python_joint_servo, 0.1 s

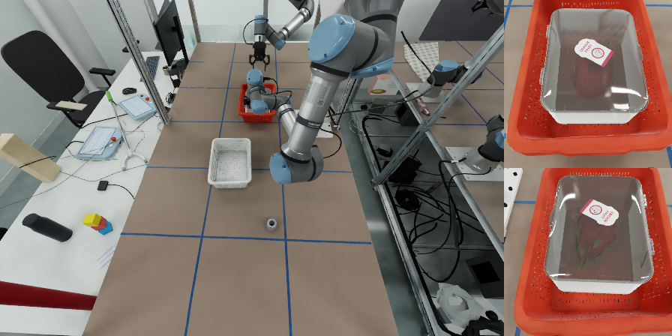R joints 44 -96 116 -44 129 -17, 348 -336 187, 2 45 -89, 100 -2 1, 79. L joints -30 -119 -109 -113 -119 11, 359 62 190, -1 -45 -89, -100 3 0, 81. Camera 337 1120 1022, 3 -58 -81, -100 -3 -2
right.servo_j([0.760, -1.683, 2.029, -0.761, 2.258, -0.288])
right.gripper.move(0.079)
left.servo_j([-0.532, -2.073, -1.902, -1.979, -2.080, 0.190])
left.gripper.move(0.081)

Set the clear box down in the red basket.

finish()
